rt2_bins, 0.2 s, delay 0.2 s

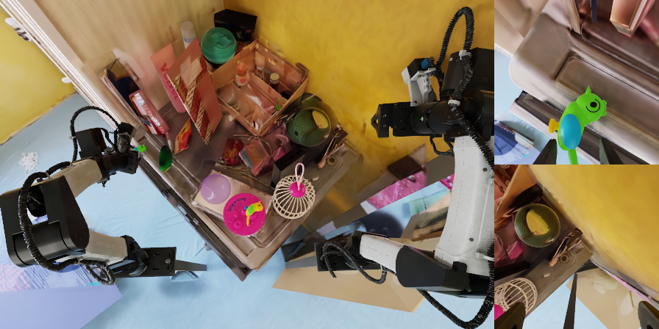R 272 -346 314, 49 3 -87, 4 -100 -1, 94. L 331 357 17, 52 -15 -84, -27 -96 0, 35. Camera -35 -1 849, 36 -1 -93, -3 -100 0

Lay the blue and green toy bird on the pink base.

0 128 128 128 128 128 128 0 130 128 128 128 127 118 82
